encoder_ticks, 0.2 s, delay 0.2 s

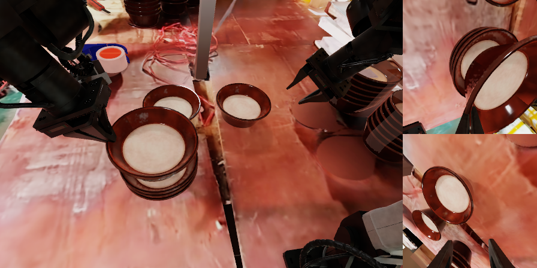R joints -12 90 73 -59 -23 40, 336 -315 156, 31 32 -89, -68 -58 -45, 41. L joints -33 87 76 -67 20 -34, 226 96 171, -3 -39 -92, -2 -92 39, 2. Camera -16 -14 465, 62 -13 -78, -13 -99 7
1912,3068,2884,1378,1791,2506,41,1674,3042,2908,1288,2273,1666,2

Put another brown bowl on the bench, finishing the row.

1912,3068,2884,1378,1791,2506,43,1675,3038,2934,1270,2297,1668,0
